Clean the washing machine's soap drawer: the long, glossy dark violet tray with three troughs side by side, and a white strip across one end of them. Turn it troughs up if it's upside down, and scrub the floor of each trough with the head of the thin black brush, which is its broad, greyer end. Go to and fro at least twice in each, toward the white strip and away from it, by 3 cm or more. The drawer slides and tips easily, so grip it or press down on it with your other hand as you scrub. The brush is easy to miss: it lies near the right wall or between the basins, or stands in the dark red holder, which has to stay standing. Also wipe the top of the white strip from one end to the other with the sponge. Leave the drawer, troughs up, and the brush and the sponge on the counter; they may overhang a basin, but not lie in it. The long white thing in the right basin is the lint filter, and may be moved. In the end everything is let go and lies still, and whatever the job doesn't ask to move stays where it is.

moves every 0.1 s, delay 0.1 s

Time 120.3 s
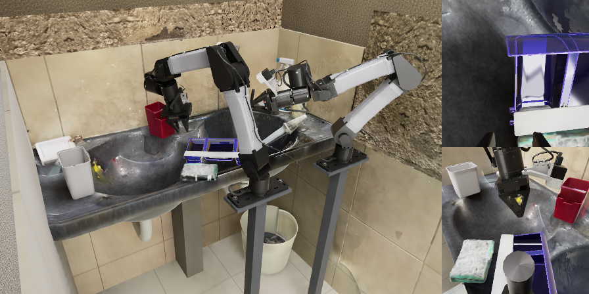C529 R521612520404526507507500600008 L463638528518597519598485486030

L500503501
L500503501
L500503500
L500503500
L500503500
L500503500
L500503500
L500503500
L500503500
L500503500
L500503500
L500503500
R511505508501499492493 L500503500
R523510516502497484493 L500503500
R523510513502496485493 L500502500
R529519509502493479493 L500502500
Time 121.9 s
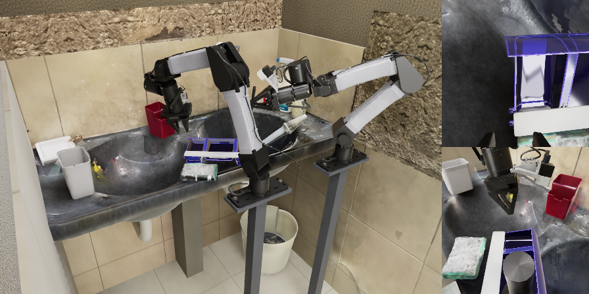C529 R525609528405530511511498599008 L463639528518596519598485486030

R533532506502490473493
R528531503501491476493
R532530503501490475493
R536532503500488473493
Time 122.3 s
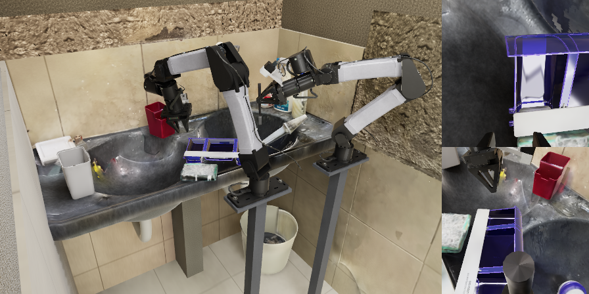C529 R532612533412547509507494600008 L463639528518596519598484486030

R530527502499489478493
R532529502499489476493
R536533500498487473493
R531528498497489477493
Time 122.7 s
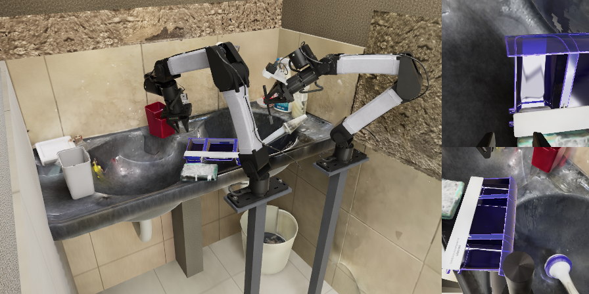C529 R540616540423563508502490599008 L463639528518596519598485486030

R534528500498489476493
R538530499497488474493
R532525498496490478493
R536526499496490477493
